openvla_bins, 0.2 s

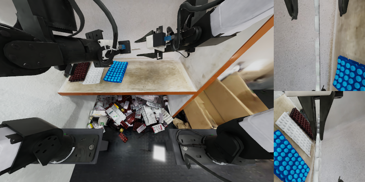R 8 -171 315, -97 2 23, -11 -92 -38, 42. L -87 -161 314, 43 -40 81, 8 91 41, 4. Camera 688, -1 -58 -81

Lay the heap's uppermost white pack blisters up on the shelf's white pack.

148 128 125 127 130 129 117 128 129 129 127 130 126 0
